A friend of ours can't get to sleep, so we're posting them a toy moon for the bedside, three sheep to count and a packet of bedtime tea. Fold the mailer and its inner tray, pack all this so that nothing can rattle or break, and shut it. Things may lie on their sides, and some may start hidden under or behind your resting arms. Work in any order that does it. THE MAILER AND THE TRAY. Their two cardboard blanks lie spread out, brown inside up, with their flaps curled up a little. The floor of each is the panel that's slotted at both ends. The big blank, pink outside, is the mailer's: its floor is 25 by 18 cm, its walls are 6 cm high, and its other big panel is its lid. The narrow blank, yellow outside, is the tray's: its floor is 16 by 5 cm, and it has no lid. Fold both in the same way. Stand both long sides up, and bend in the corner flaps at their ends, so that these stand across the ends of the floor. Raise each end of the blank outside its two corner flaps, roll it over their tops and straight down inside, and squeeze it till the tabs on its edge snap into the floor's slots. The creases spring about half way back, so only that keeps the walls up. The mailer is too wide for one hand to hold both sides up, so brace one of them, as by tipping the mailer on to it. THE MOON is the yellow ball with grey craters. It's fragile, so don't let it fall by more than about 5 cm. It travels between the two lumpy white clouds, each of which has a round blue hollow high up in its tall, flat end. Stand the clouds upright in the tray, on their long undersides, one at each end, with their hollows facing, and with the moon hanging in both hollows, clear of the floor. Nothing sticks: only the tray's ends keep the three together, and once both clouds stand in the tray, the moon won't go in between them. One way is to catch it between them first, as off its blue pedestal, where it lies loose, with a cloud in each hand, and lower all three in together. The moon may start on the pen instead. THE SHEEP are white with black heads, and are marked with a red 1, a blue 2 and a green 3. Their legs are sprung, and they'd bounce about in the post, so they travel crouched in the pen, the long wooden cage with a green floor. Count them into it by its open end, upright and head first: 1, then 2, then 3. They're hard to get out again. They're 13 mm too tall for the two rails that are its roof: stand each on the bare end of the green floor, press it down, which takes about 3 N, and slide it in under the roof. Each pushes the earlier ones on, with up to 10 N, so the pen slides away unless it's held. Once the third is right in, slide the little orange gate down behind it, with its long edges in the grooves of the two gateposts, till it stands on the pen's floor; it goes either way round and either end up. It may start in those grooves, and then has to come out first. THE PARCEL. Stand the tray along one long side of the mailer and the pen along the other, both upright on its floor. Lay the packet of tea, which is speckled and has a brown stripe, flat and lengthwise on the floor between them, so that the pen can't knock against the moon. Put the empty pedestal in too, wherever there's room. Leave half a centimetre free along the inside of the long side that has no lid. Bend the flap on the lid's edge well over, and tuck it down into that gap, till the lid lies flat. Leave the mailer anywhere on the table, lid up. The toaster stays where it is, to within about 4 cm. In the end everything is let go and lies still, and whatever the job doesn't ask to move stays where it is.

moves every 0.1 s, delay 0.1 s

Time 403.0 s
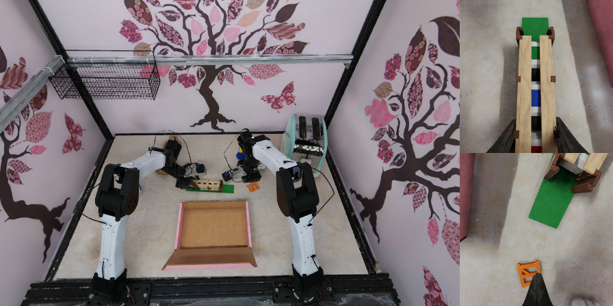C549 R518707389494600504463494592000 L466714389565576497495500400039

R520500497503493476500 L498500499
R518498498503494479500 L498500499
R514497498501495484500 L498500499
R512496499501497489500
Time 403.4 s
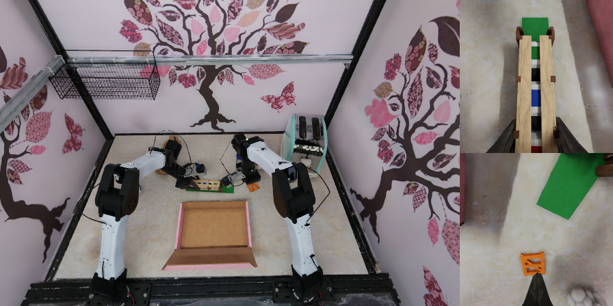C549 R520708388507600507458497591000 L466714389565576497495501400039

R510495499500497492500
R508496498500497493500
R507496498499497494500
R507496498499498494500
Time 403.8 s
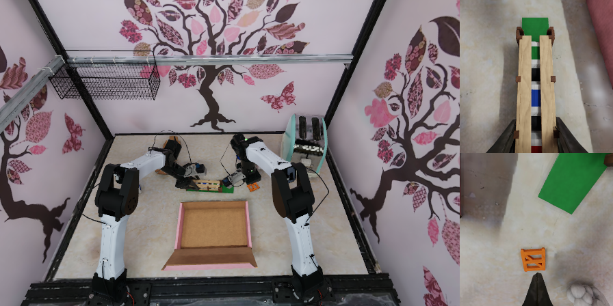C549 R521708389510599508458497591000 L466714389565576497495501400039

R506496497499498495500
R506496497499498495500
R506496497499498495500
R506496497499498495500
R506496497499498495500
R506496497499498495500
